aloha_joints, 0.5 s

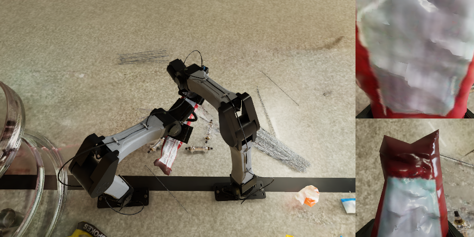R joints 29 115 95 -62 25 63, 399 -89 121, 33 -31 -89, -59 -80 6, 68. L joints -46 87 58 -43 -6 -20, 239 5 101, 30 -15 -94, -44 -90 1, 83. Camera -128 19 922, 46 -2 -89, -6 -100 -1
[-0.809, 1.521, 1.019, -0.743, -0.108, -0.341, 0.89, 0.514, 2.013, 1.664, -1.075, 0.444, 1.098, 0.74]

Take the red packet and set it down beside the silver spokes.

[-0.818, 1.494, 1.038, -0.794, -0.111, -0.348, 1.00, 0.514, 2.013, 1.664, -1.079, 0.444, 1.101, 0.30]
